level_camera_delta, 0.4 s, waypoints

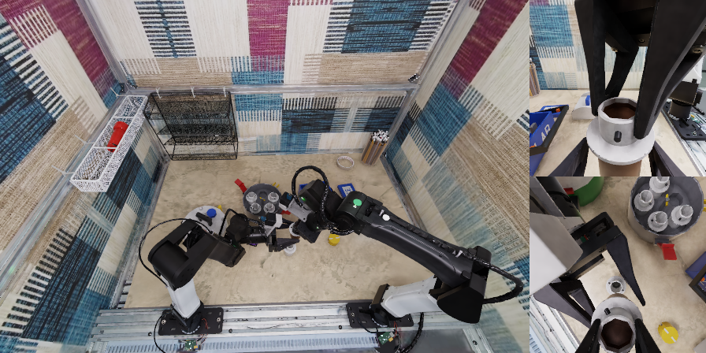R 96 665 333, -40 88 26, 55 0 83, 30. L 89 710 336, 100 -5 3, 3 0 -100, 55. Camera 882, -1 78 63, 100 1 0

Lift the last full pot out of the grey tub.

R500500500500500500485 L501500500500500500482
